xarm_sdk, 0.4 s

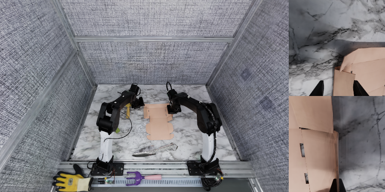R 397 -157 25, 13 0 -99, 6 -100 1, 2. L 451 94 54, 25 -41 -88, 10 -89 45, 40. Camera -124 72 881, 64 0 -77, 0 -100 0
right.set_servo_cartesian([397.4, -157.2, 24.7, 179.6, -7.2, 3.6])
right.set_gripper_position(15)
left.set_servo_cartesian([451.2, 94.4, 53.9, 153.0, -10.6, 11.5])
left.set_gripper_position(366)

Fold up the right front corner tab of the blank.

right.set_servo_cartesian([397.5, -157.5, 24.7, 179.6, -7.3, 3.6])
right.set_gripper_position(0)
left.set_servo_cartesian([462.0, 93.2, 72.8, 147.6, -13.7, 11.2])
left.set_gripper_position(364)
